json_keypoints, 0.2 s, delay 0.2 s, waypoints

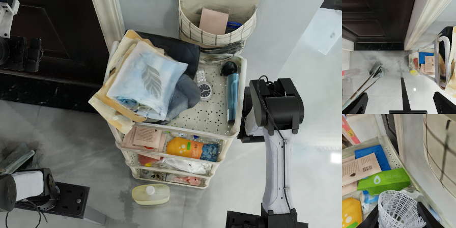R 367 -87 90, 33 78 -53, 89 -45 -12, 49. L 268 336 530, 46 1 -89, 1 -100 -1, 95. Camera -78 -53 1299, 32 5 -95, 16 -99 0
{"right": {"points": [327.6, -180.7, 153.5, 336.2, -71.3, 93.8, 397.8, -102.6, 85.8]}, "left": {"points": [212.5, 335.3, 636.9, 267.9, 279.2, 529.9, 267.1, 393.7, 530.7]}}

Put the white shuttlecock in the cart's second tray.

{"right": {"points": [326.8, -181.0, 149.7, 337.0, -72.5, 89.8, 394.9, -101.8, 82.2]}, "left": {"points": [212.4, 335.3, 637.0, 268.0, 279.1, 530.0, 267.1, 393.7, 530.8]}}
